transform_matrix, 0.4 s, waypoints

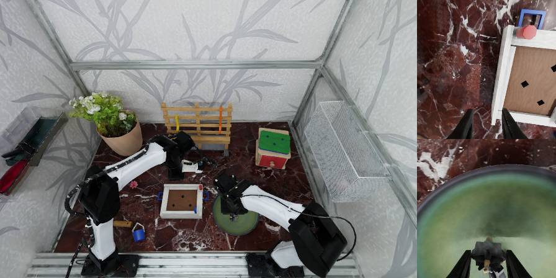R 202 -157 54, 18 1 -98, -1 -100 -1, 37. L 323 66 111, 9 -6 -99, -99 -10 -8, 31. Camera -111 -71 898, 63 1 -78, 0 -100 -1
right matrix: 0.983 -0.006 0.181 0.202 -0.008 -1.000 0.010 -0.157 0.181 -0.011 -0.983 0.054; gripper: 0.037
left matrix: 0.099 -0.991 0.086 0.323 -0.993 -0.104 -0.057 0.066 0.066 -0.080 -0.995 0.111; gripper: 0.031

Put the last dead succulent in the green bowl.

right matrix: 0.982 -0.006 0.191 0.206 -0.005 -1.000 -0.003 -0.159 0.191 0.002 -0.982 0.056; gripper: 0.000
left matrix: 0.012 -1.000 -0.004 0.312 -1.000 -0.012 0.020 0.060 -0.020 0.004 -1.000 0.101; gripper: 0.029
